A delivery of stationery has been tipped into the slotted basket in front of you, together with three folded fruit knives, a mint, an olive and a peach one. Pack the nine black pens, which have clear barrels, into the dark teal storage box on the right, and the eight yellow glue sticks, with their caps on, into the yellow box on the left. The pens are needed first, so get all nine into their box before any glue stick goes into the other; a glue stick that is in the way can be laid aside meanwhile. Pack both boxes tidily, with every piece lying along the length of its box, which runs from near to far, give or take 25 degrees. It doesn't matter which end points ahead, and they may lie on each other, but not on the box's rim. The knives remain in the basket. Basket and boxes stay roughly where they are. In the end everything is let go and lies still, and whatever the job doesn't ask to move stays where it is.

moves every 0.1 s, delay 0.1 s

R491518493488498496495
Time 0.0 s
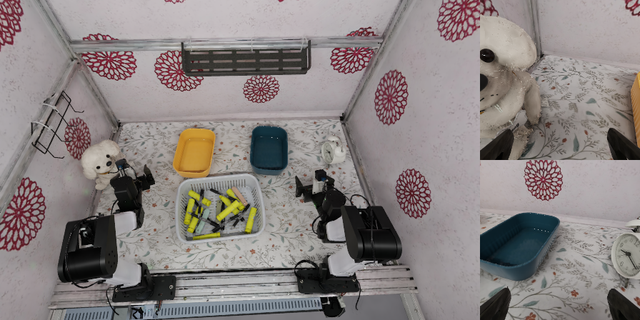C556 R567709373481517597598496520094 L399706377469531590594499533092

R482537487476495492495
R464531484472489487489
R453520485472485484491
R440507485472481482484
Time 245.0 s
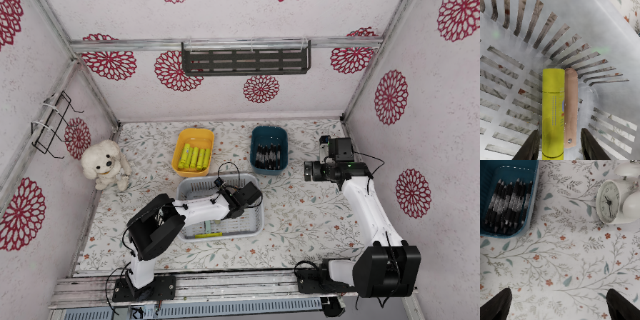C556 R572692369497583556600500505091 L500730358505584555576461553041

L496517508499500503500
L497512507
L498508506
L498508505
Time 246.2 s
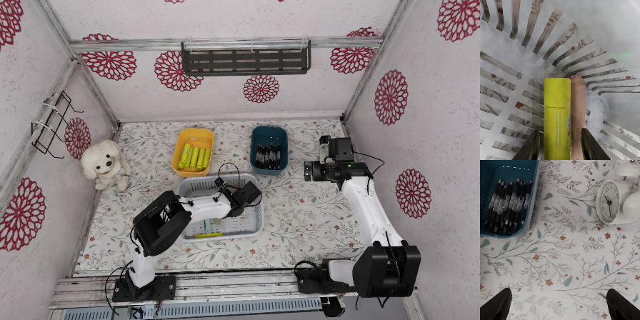C556 R572692369497583556600500505091 L499734360503584554577463552041

L498504499
L498504498
L498504498
L498503498499500501472
L498504498499500501472
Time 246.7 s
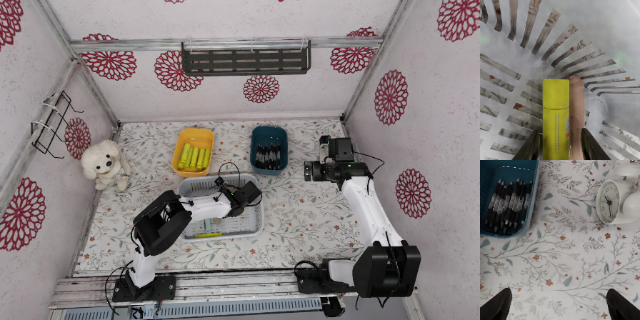C556 R572692369497583556600500505091 L499734360503584554577463552035

L499501498499500500485
L499500498499500500491
L499500498500500500491
L499500498500500500491
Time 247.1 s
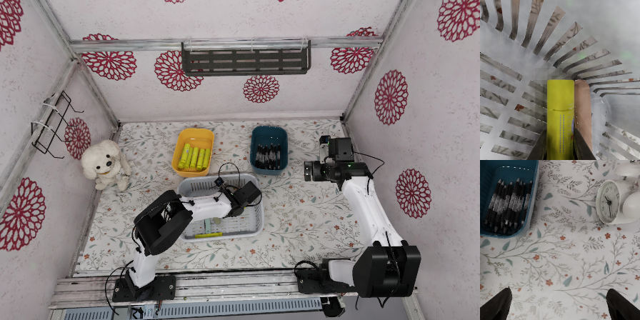C556 R572692369497583556600500505091 L499735360503584554577464553024

L499500498
L499500498
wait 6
L492494491497500503490
L486487484495500506490
L485474481495502508490
L486462479494505509490
L497442490498509506490
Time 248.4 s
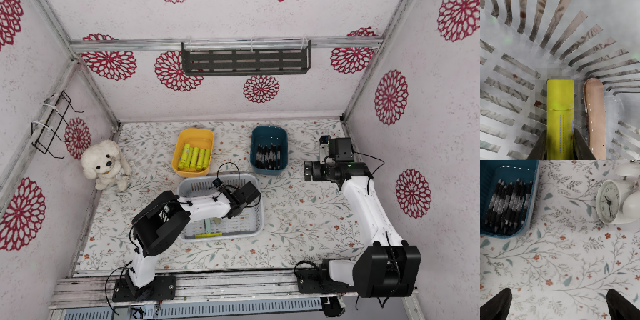C556 R572692369497583556600500505091 L495735357497587549579472554024

L511424501502514501490
L514419515504519498490
L509424523505522499490
L489442536503523503490
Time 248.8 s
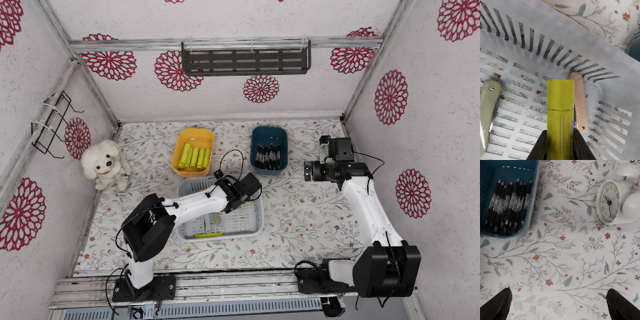C556 R572692369497583556600500505091 L496719356500588547586476544024

L473456549502522505490
L460467558502523507490
L457472563502524507490
L459480564502526508490
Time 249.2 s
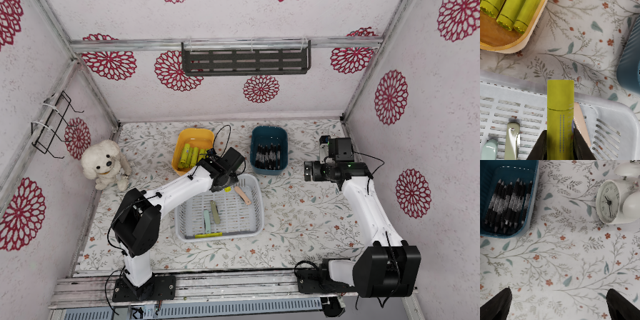C556 R572692369497583556600500505091 L484710371503590544594482531024

L460489564501527509490
L460499563501526509490
L459501563501524509490
L466497566505521507490
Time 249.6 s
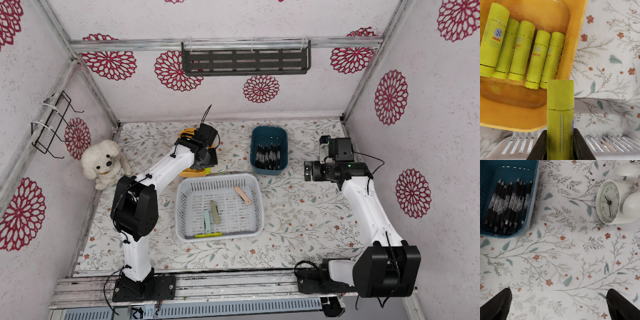C556 R572692369497583556600500505091 L466712391503592540599491513024

L472491569509518505490
L483496556510515503490
L491503543510513503490
L500512526508511502490
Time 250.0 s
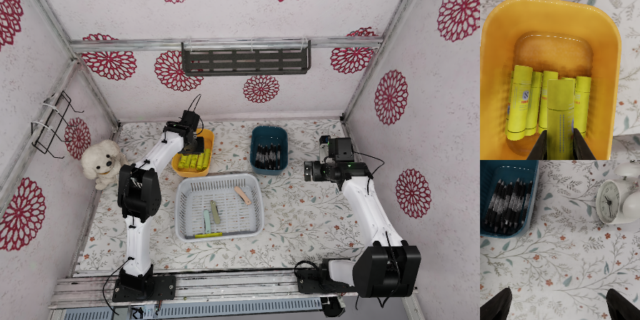C556 R572692369497583556600500505091 L453717408502592540600497501024

L506515521508509501490
L507518514507506500490
L506522509505504500490
L505518508504502500490
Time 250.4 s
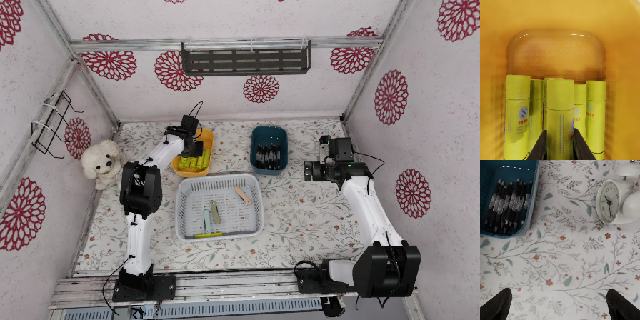C556 R572692369497583556600500505091 L452726409502592539600500493023

L506511509505502499490
L505504509505501499490
L504504507503501500490
L502502505
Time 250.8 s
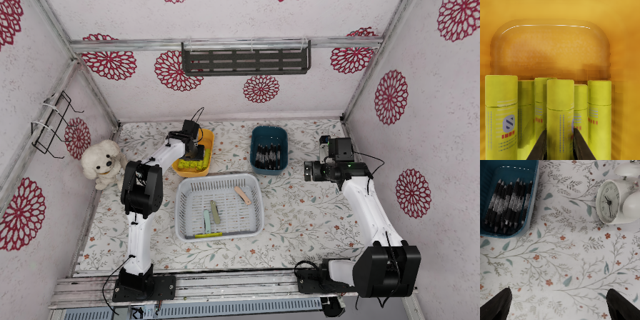C556 R572692369497583556600500505091 L453730410504591540600499492023

L501502505
L501502505502500501514
L501501505502500501507
L501501505
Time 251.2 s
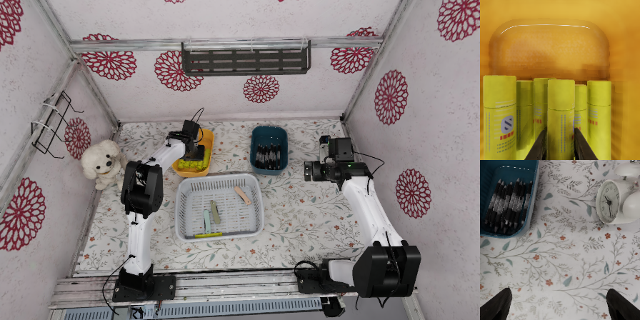C556 R572692369497583556600500505091 L453730410505591540600499492029

L501501505
L502501505
L502501504
L501501504
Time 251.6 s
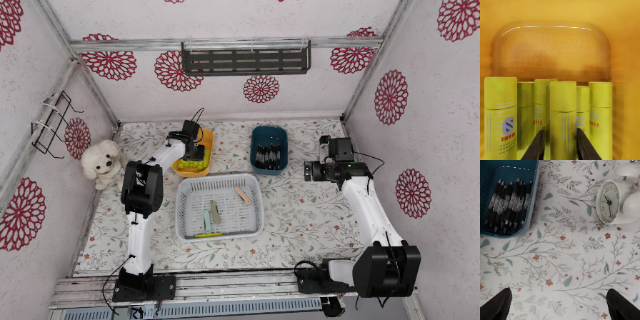C556 R572692369497583556600500505091 L453730410504591541600499492030

L500501503
L500501502
hold
hold
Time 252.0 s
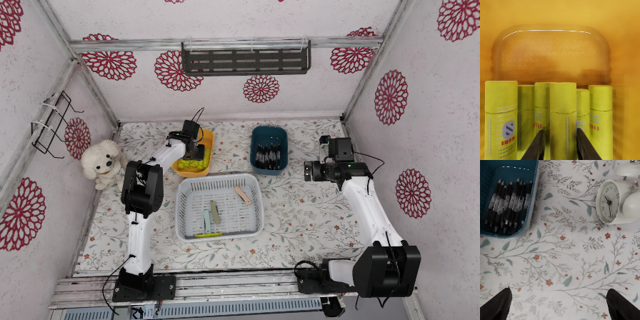C556 R572692369497583556600500505091 L453730411504591542600499492030

hold
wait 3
L498494486494503501500
L496488473488505503500
L498469474489509502500
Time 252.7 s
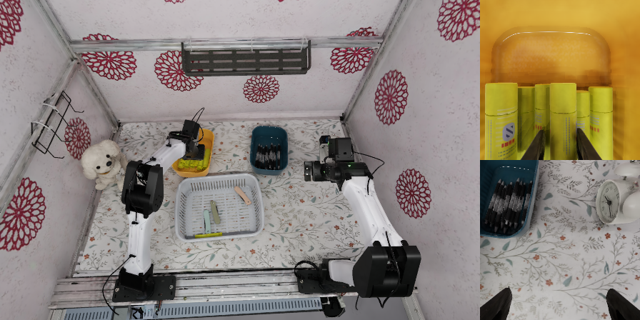C556 R572692369497583556600500505091 L453730411503591541600500491030

L502450481493513500500
L507440484498519498500
L512436483501523496500
L514444459498528496500
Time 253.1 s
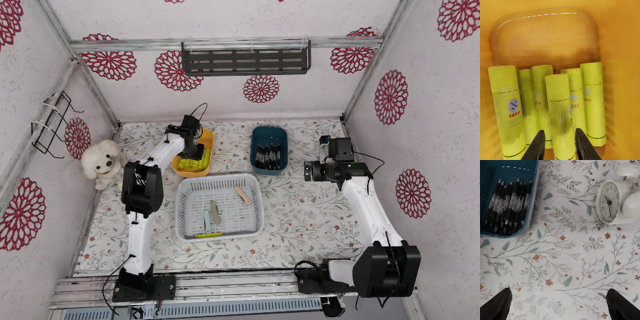C556 R572692369497583556600500505091 L454725405505595531598502479030

L517447441496533496500
L521451424494537496500
L524459415492539496500
L528467412492541496500
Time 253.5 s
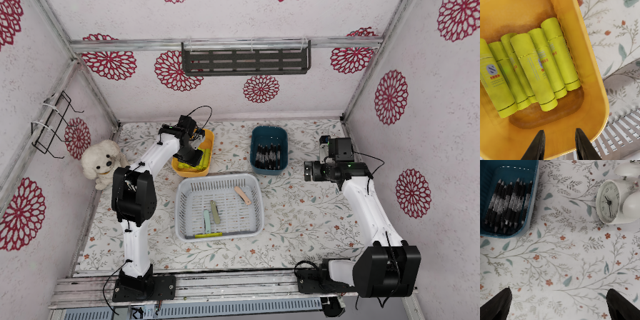C556 R572692369497583556600500505091 L456716389512597520587499452030

L528473412491541496500
L526476413491541495500
L525478415492540495500
L524482414491539495500
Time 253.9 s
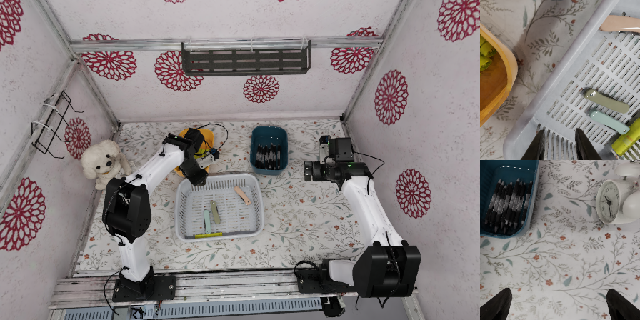C556 R572692369497583556600500505091 L465714364517599501561491421030

L523486414491537495500
L520489422491532495500
L516491430492528495500
L511489447494520495500
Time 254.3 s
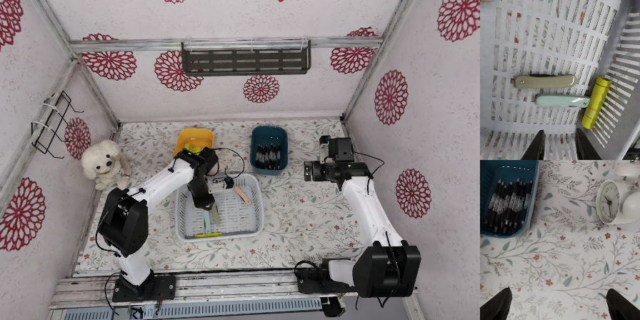C556 R572692369497583556600500505091 L473715340513598484528481406030

L508488458495515495500
L505485472497509495500
L503485480498505495500
L501484485499502495500
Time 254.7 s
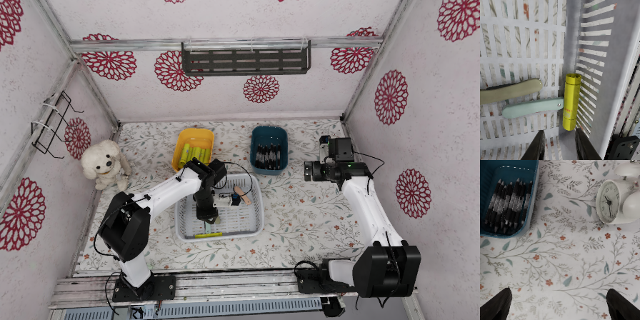C556 R572692369497583556600500505091 L476717330510597478513477404030

L500484486499501495500
L500483487499501495500
L501483488499501495500
L501483488499500495500
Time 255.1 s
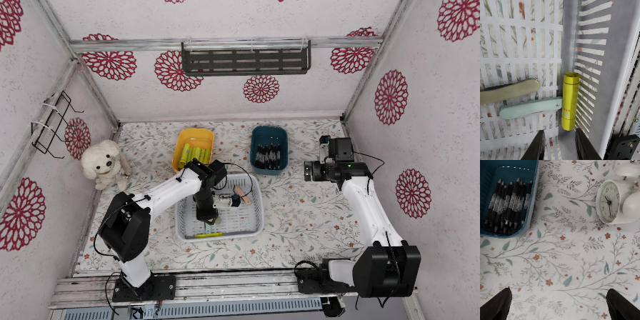C556 R572692369497583556600500505091 L476717330509597477512476404030

L501483489499500495500
L501485490499500495500
L500490493499500497500
L500496495
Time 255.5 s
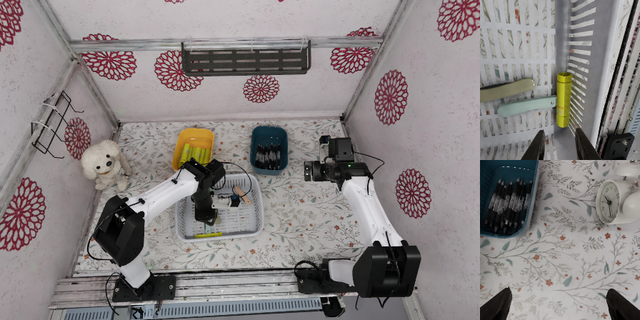C556 R572692369497583556600500505091 L477713328513597477511476404030

L500500498
hold
hold
hold
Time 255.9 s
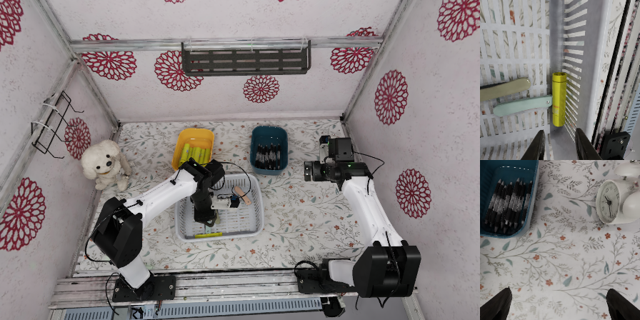C556 R572692369497583556600500505091 L477712327514596476511474404030

L505510503502500498500
L509519505504499497500
L511528502503499497500
L512532501503499498500
L511531501503499498500
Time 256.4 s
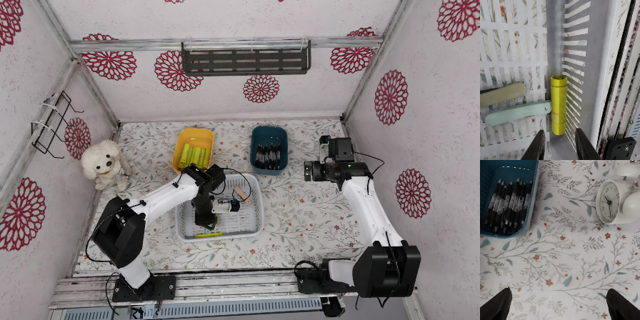C556 R572692369497583556600500505091 L477718325514596476509475404030

L509531502
L507529503501498499500
L505527503500498500500
L504521503
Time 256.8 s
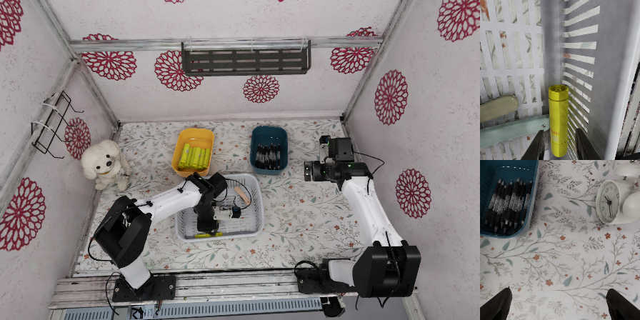C556 R572692369497583556600500505091 L478726323514596477508475403030

L504516503
L504510503
L504508504
L503507503
